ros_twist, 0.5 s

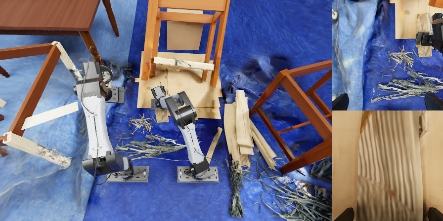R 462 13 24, 49 2 -87, 2 -100 -1, 91. L 276 228 398, 47 1 -88, 1 -100 0, 92. Camera -180 -21 1079, 49 1 -87, 1 -100 0

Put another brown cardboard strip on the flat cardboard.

right_twist: {linear: {x: 0.001, y: 0.001, z: 0.001}, angular: {x: 0.00, y: 0.01, z: 0.00}}
right_gripper: {position: 0.091}
left_twist: {linear: {x: 0.000, y: 0.000, z: 0.000}, angular: {x: 0.00, y: 0.00, z: 0.00}}
left_gripper: {position: 0.092}
